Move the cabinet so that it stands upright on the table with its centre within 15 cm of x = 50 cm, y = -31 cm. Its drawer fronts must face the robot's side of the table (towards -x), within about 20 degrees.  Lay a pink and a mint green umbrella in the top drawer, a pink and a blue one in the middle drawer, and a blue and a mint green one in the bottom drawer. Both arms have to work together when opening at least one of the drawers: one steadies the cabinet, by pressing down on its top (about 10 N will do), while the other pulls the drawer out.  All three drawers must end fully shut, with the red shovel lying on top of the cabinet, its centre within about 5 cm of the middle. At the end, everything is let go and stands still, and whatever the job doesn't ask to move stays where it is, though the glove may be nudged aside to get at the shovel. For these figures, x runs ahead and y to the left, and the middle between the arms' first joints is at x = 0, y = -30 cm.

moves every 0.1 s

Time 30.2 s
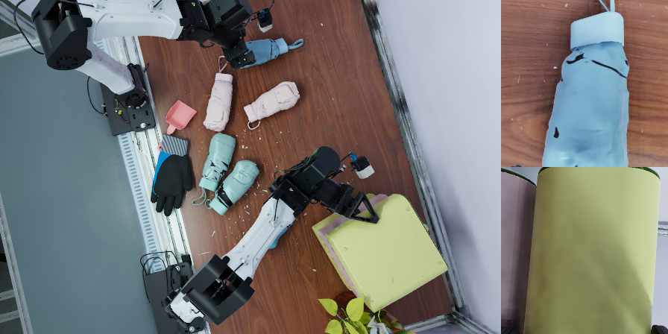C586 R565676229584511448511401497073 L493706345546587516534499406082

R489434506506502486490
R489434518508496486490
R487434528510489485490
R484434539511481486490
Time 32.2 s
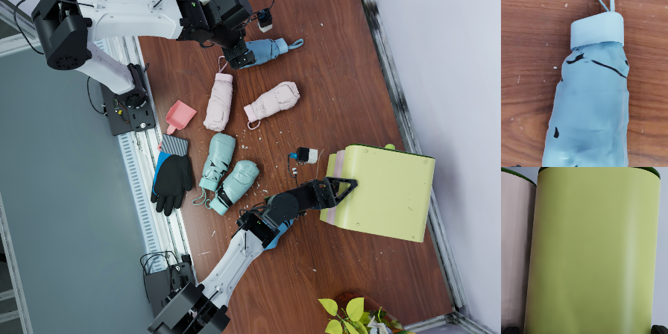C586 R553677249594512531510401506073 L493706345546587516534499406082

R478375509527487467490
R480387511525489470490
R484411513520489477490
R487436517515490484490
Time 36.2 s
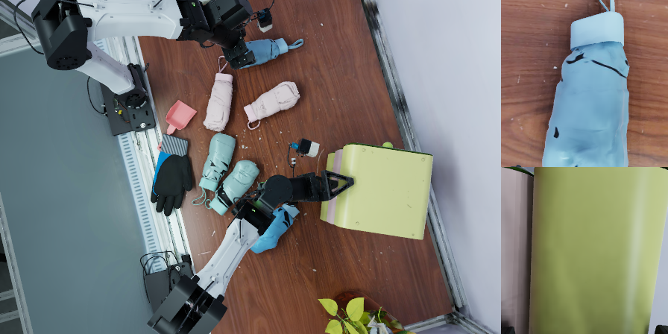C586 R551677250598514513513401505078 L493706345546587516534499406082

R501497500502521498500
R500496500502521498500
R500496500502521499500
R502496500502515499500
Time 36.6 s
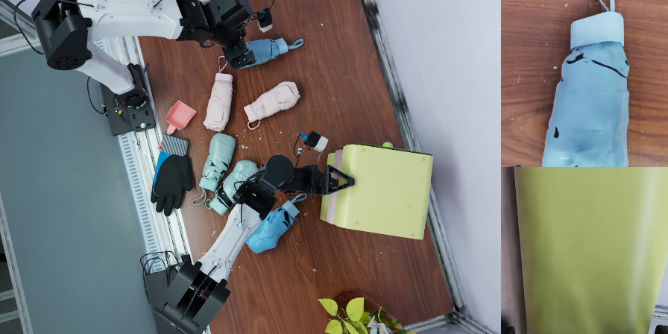C586 R551677250599513493513401503078 L493706345546587516534499406082

R504498500502509499500
R506500500502504499500
R507500503
R506498506
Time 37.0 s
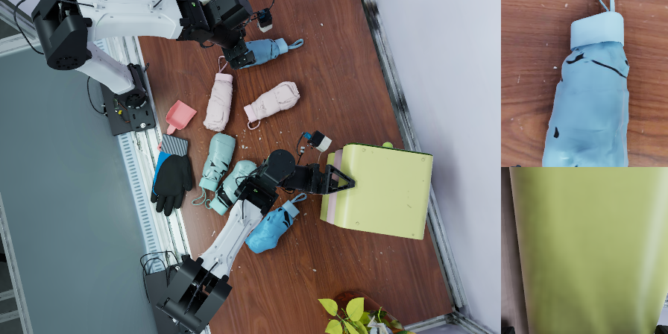C586 R552677249598513488513401503078 L493706345546587516534499406082

R505496507503499499500
R505496506503499498500
R504496506503499498500
R504496506503499498500
R504496507503499498500
R504496507503499498500
R504496506503499498500
R504495506503499498500
R504495506503499498500
R504495507503499498500
R504495507503499498500
R504495507503499498500
R504495507503499498500
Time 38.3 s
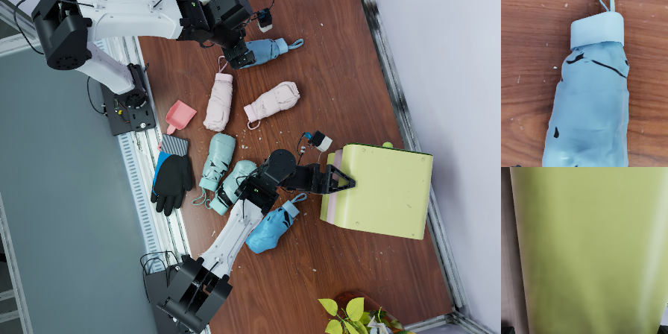C586 R552677249598513487513401503078 L493706345546587516534499406082

R504495507503499498500
R503496506503499498500
R502496504
R501497502
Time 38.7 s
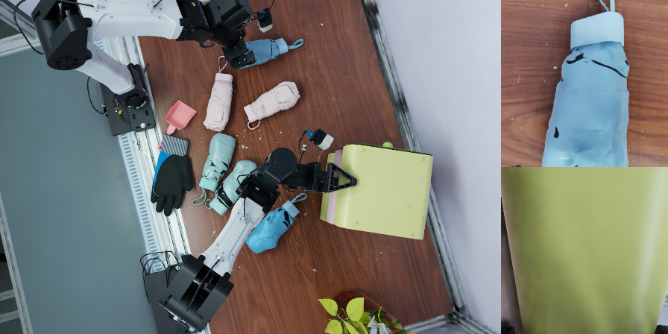C586 R553677250598512488512401501078 L493706345546587516534499406082

R501498502
R501498502
R501498502
R501499502
R501499502
R501499502
R501499502
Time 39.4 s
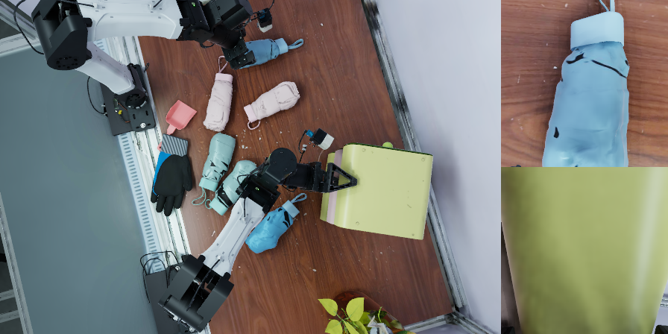C586 R553677250599512488512401501078 L493706345546587516534499406082

R501500502500499500460
R501500502500499500460
R501500502500499500460
R501500502500499500460
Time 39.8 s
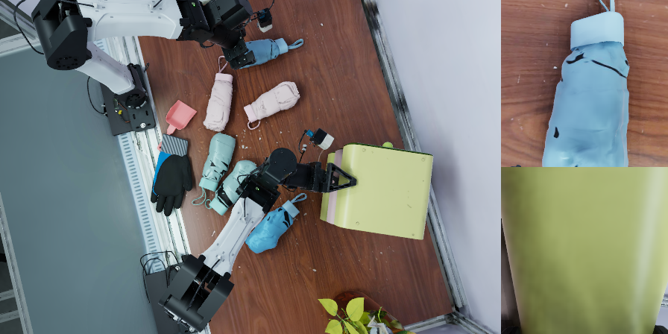C586 R553677250599512488512401501072 L493706345546587516534499406082

R501500502500499500460
hold
hold
hold
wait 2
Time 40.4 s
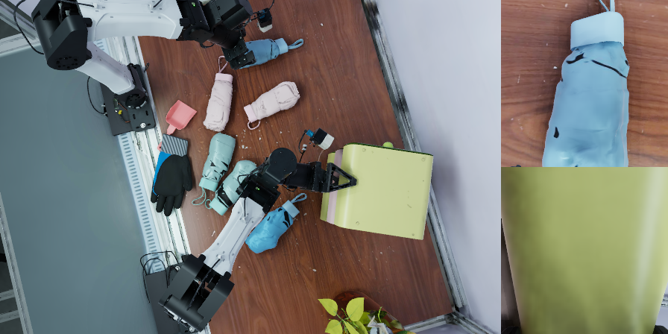C586 R553677250599512488512401501072 L493706345546587516534499406082

R500499500500500500514
R500498500500500500505
hold
hold
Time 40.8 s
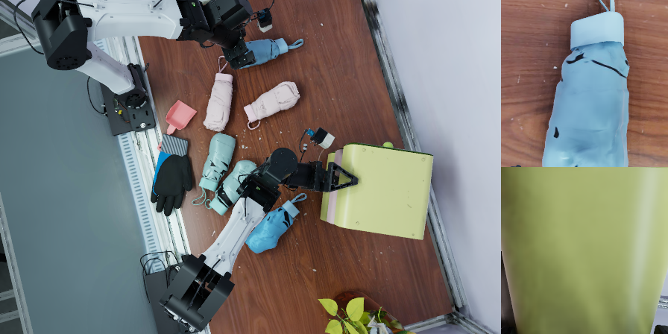C586 R553676251599512489512401500077 L493706345546587516534499406082

R500500499
R501500498
R504500498
R505500498
R504499498
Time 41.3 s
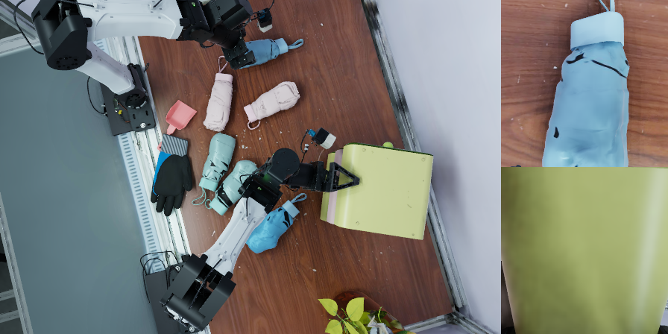C586 R554677251599512489512401501077 L493706345546587516534499406082

R502499498
R501498498
R501498498
R501498498
R501498498
R501498498
R501498498
R501498499
R501499499
R501499499
R501499499
R501498499
R501498499
R501499499
R501499498
R501499498
R501499499
R501499499
R501499499
R501498499
R501499499
R501499498
R501499498
R501499499
R501499499500500500460
R501500499500500500460
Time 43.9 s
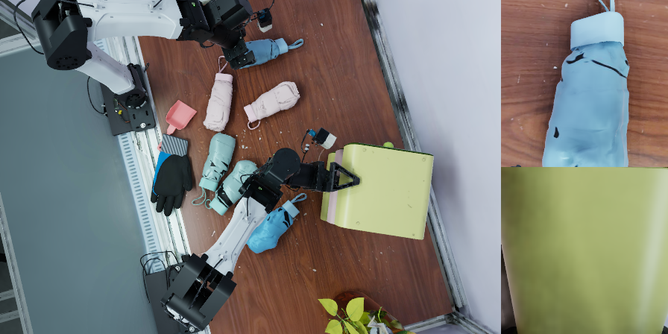C586 R555677251599512489512401501074 L493706345546587516534499406082

R500499498500500500460
R500499499500500500460
R500499499500500500460
hold
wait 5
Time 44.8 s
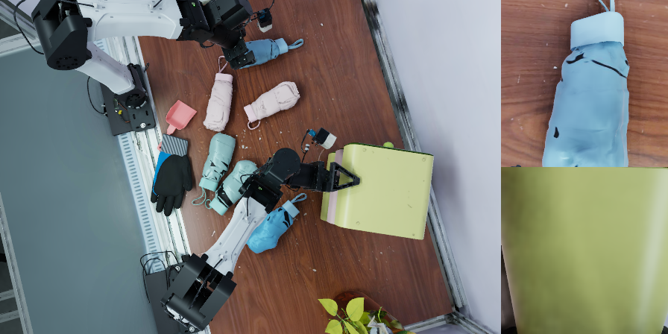C586 R555677251599512489512401501074 L493706345546587516534499406082

R500480498506501495490 L500500500500500500473
R500460498511503490490 L500500500500500500472
R499441496516503486490 L500500500500500500485
R498422494521504481490
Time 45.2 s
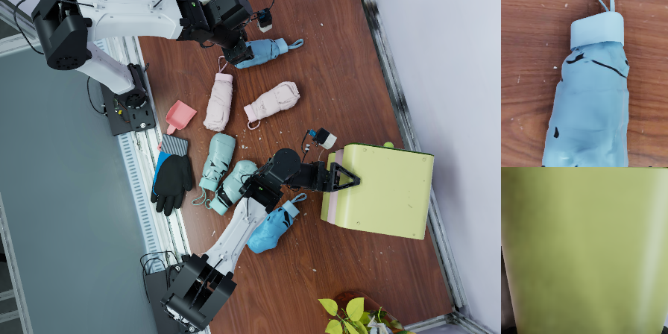C586 R555677251599512489512401501074 L493706345546587516534499406054

R496412493524504479490
R494403492527504477490
R491402493529501476490
R488400495530497475490
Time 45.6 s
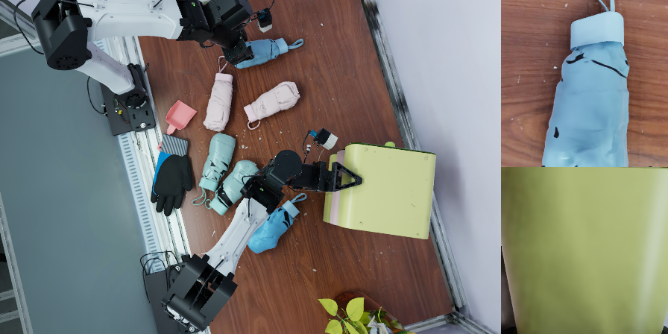C586 R556676251599511490511401503074 L493706345546587516534499406054

R484397497531491474490
R480394498531485473490
R476387497531480471490
R476378498533477469490
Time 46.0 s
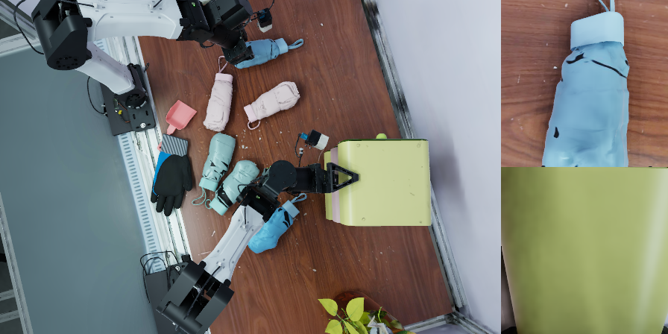C586 R553676253599511507511401505074 L493706345546587516534499406054

R476368498534474466490
R475359498534471463490
R474354498534469460490
R472349497533469458490
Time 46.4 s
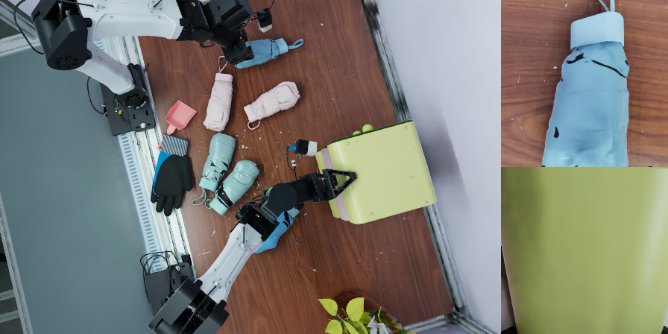C586 R552675253594512533511401506074 L493706345546587516534499406054

R472346498532468456490
R470342499531467454490
R470342500530466452490
R468340501528465450490
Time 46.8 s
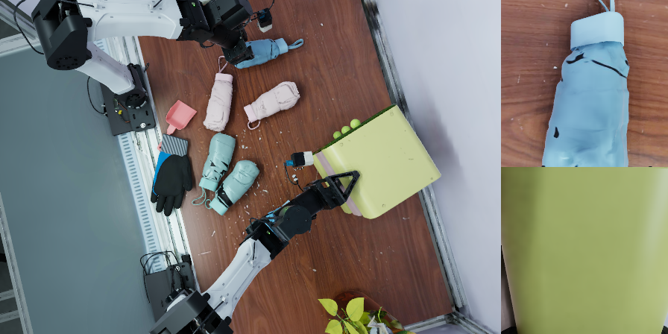C586 R554676254580513558511401508074 L493706345546587516534499406054

R468343502526464450490
R468347505524463449490
R472354509522463450490
R476361513519462451490
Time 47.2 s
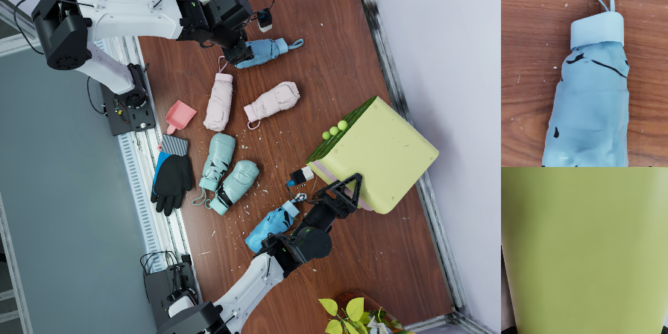C586 R555674253560512579508401508074 L493706345546587516534499406054

R483371517517462453490
R486385517514462455490
R487398516512463458490
R487410514510464461490
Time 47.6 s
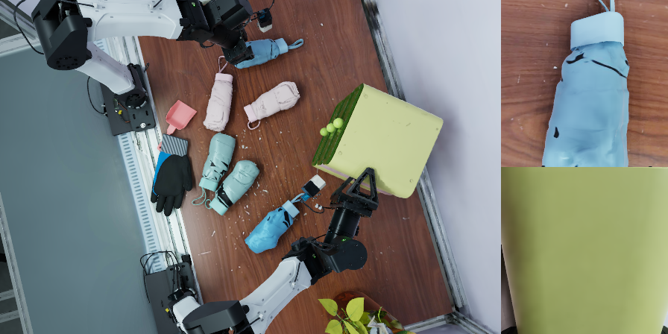C586 R560670256534507594502400507074 L493706345546587516534499406054

R486417513509465464490
R486422512508467466490
R485424511508469467490 L502497497501501499500
R485427509509471469490 L503495494502502498500
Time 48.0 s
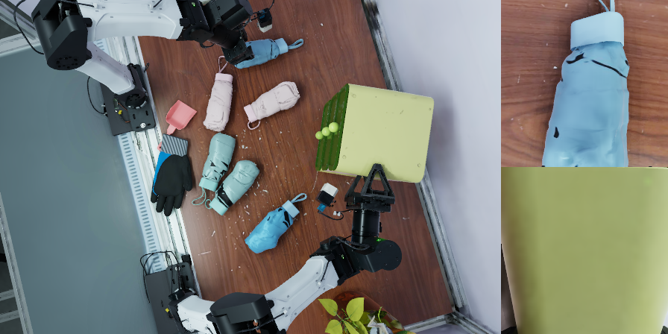C586 R564671259509508599501400508074 L493706344546587516534499406054

R484429508509474470490 L511483475507506493500
R484433506509477471490 L518471457511509487500
R482436505509480473490 L526468443510510481500
R481438504509482474490 L530471442508508478500
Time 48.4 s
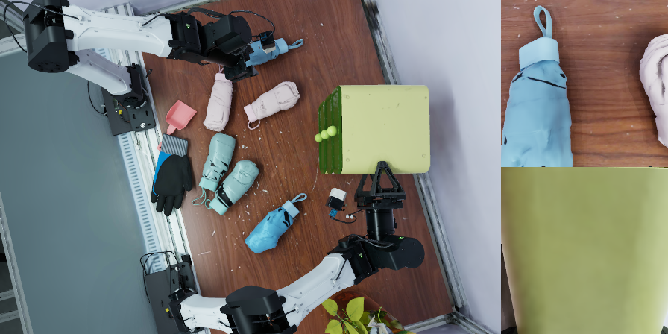C586 R566669260495507600498400507074 L497700331555582516522504402054

R481441504510485475490 L532480445505505478500
R480443503510487475490 L534486444502504478500
R481451503509489477490 L535485443501503476500
R483458504508491479490 L537485441500503475500
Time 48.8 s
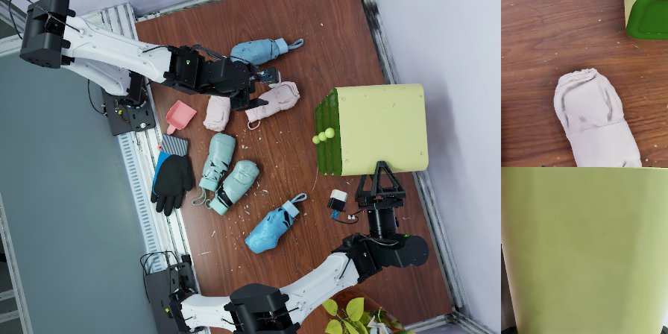C586 R566671260490508599499400508074 L506696307573568510509505401054

R486471504506492484490 L536486440499502475500
R488482505504493488490 L536485439498502474500
R490498505500496494490 L535483439496501474500
R492511505497498499490 L534482438495501473500
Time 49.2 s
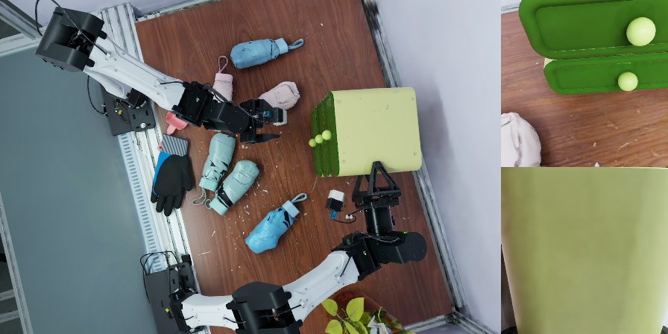C586 R565676260489510599500400510074 L514697285585553503500505400054

R493506506 L526481460495499479500
R495504506 L520478482495497484500
R496502506 L515474497495495487500
R496502506498500503490 L513478501496495490500
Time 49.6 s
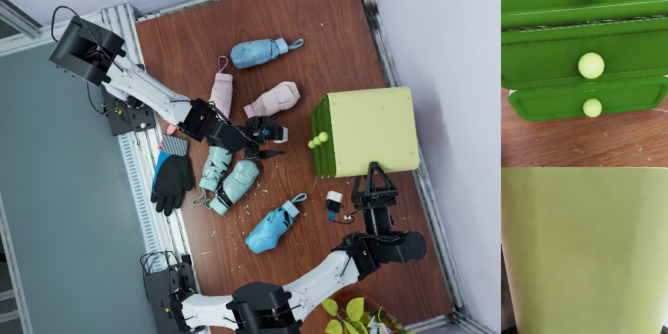C586 R565677260487510599497401510074 L518695277590543500499503400054

R496502506498501503490 L510484501497496493500
R497501506498501503490 L508487500497497495500
R497501506498501503490 L508488500497498495500
R497501506499501503490 L507489499497498496500
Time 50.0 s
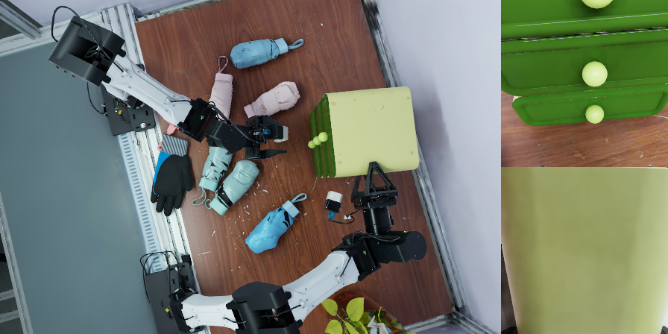C586 R564677260487510599497401510074 L518694278591542501500503400054

R497501506499501504490 L507489499498498496500
R497501506499501504490 L507489500498498496500
R497501506498501504490 L507490500498498496500
R497501506498501503490 L507490500498498496500
R497501506498501503490 L507490500498498496500
R497501506498501504490 L507490500498498496500
R497501506498501504490 L507490500498498496500
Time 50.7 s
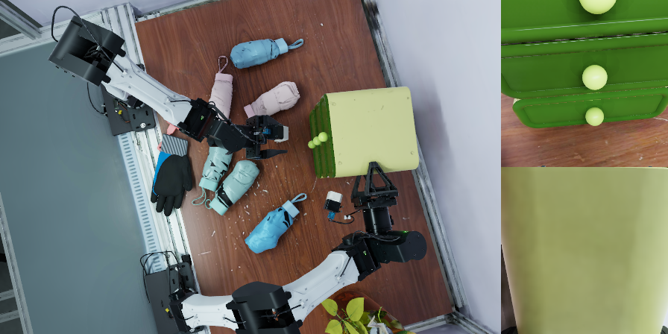C586 R564677260487510599497401510074 L519693277591541501500502400054

R498501506498501504490 L506491500498498496500
R498501506498501504490 L504495500498499497500
R498501506499501504490 L502499500
R498501506499502504490 L501502500
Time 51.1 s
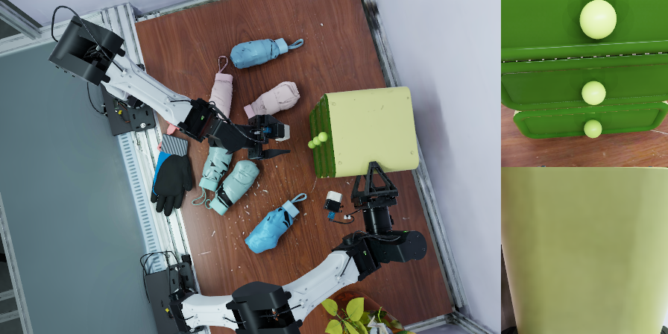C586 R564677260487511599497401510074 L520691277593538501501501400054

R498501506499502504490 L501503500
R498502506499501504490 L500504501
R497502505499501503490 L500504501
R497502505499501503490 L500504501
R497502505499501503490 L500504501
R497502505499501503490 L500504501
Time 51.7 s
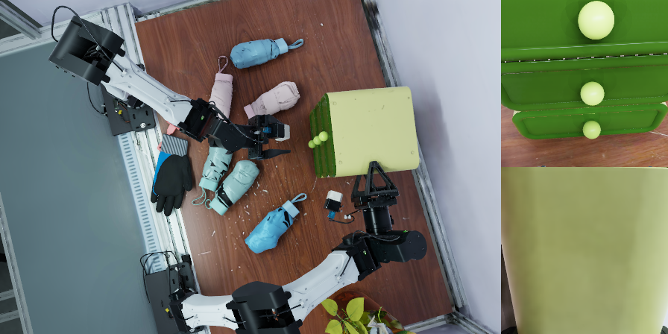C586 R565677260487511599497401510074 L520690277593537501501500400054

R497501505499501503514 L517510499
R497499505499501503505 L535515498
R497499505499501503500 L547518497
R496500505498500504500 L547517494
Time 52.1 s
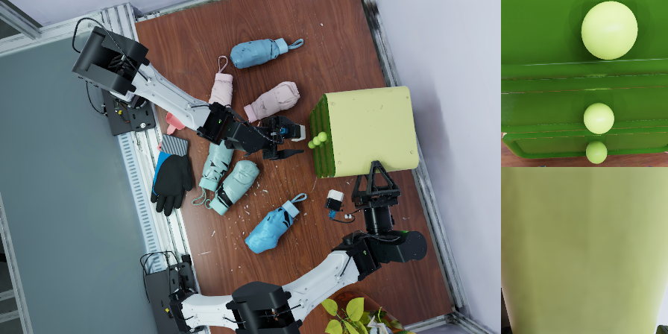C586 R565676260489511599497401510079 L531695278592539505505500400054

R497498501499502503500 L537514493500503500500
R499497497499504503500 L529513493501504500500
R501496493499508503500 L515510495501504500500
R502495489499512503500 L507507496501504500500
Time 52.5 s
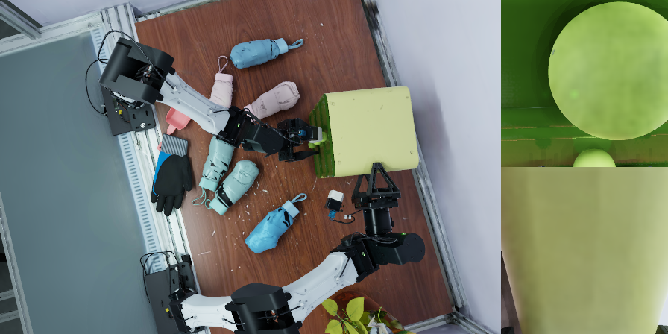C586 R566677258493511599499401511079 L540699277592539504505499400054

R504492486499519502500 L502503496501504500500
R506489485500524501500 L501502495501504500500
R504476485497530510500 L500503496502503501500
R504463485495535520500 L500504497502503501500
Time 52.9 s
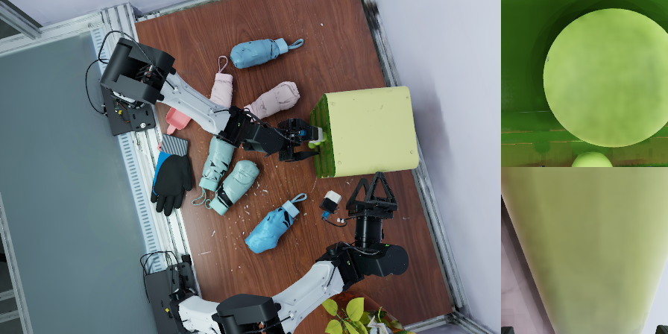C586 R567678254512514598505401513079 L540699277592538503504499400054

R501453488497532533500 L500504497502503501500
R499453488500528543500 L500504497502503501500
R496469500505520554500 L500504497502503501500
R496481508509515560500 L500504497501503501500
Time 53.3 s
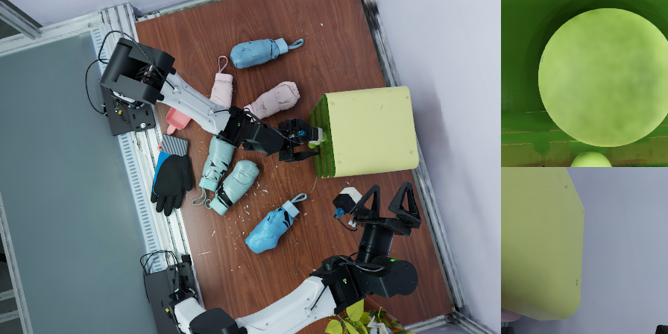C586 R570656249536520591540409504079 L540699277592538503503499400054

R492495520510514564500 L500504497
R490506529509515565500 L500503498
R491523542507515567500 L500503499
R493538550504515569500 L500503499
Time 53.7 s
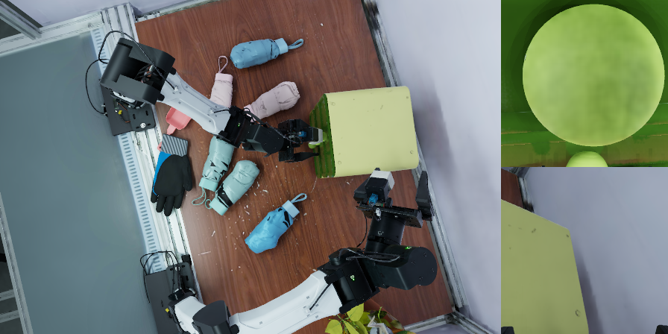C586 R570648257535526590579441486079 L540699276592538502502499400054

R494549554503517568500 L500503499
R493553555502519567500 L500503499
R491553536499515551500 L500503499
R491550518498511534500 L500502499
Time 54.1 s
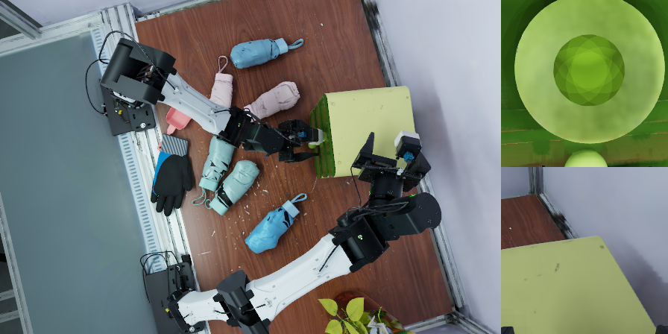C586 R570657274530538588596488473079 L540699276592539501502500400054

R491549503495507522500
R494545498495505515500
R493534498495503511500
R490538497493502511500
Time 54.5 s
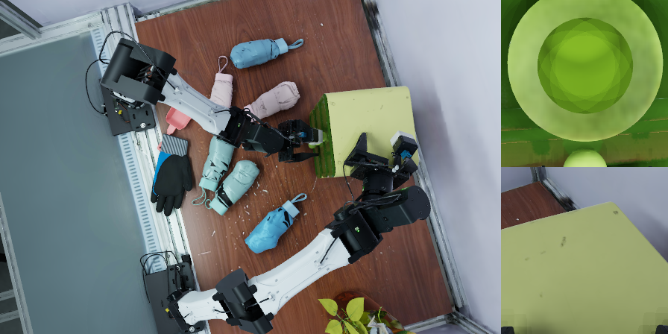C586 R569666274528543586595500469079 L540700276592539501501500400054

R488548495490502513500
R487558493487502515500
R485568491484502518500
R484577490482502521500
